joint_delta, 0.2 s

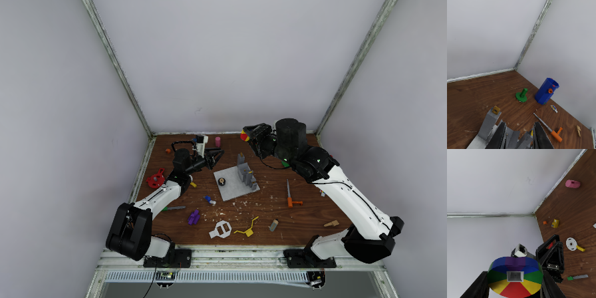R joints 42 82 103 -41 7 85, 322 -33 444, 76 54 -36, -21 -31 -93, 51. L joints -18 82 47 33 37 -24, 377 78 285, 57 -82 -3, -74 -53 42, 28. Camera -130 49 910, 64 2 -77, 0 -100 -2

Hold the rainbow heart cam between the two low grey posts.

R472528499586483433488 L499500505503494498501
